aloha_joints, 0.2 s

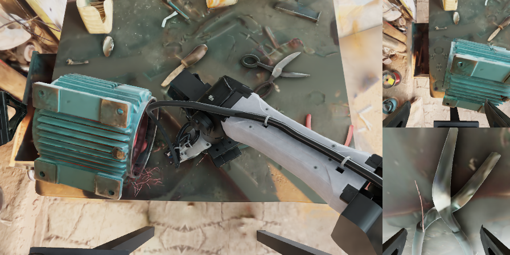R joints 47 133 109 -66 1 -75, 306 21 26, 0 1 -100, 84 54 1, 92. L joints 12 78 98 -84 5 12, 279 354 306, 46 1 -89, -1 -100 -2, 92. Camera 155 52 658, 28 3 -96, 2 -100 -2
[0.208, 1.362, 1.712, -1.459, 0.093, 0.201, 1.00, 0.827, 2.327, 1.906, -1.147, 0.012, -1.309, 1.00]

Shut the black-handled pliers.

[0.208, 1.362, 1.712, -1.459, 0.093, 0.201, 1.00, 0.827, 2.330, 1.858, -1.121, 0.012, -1.307, 1.00]
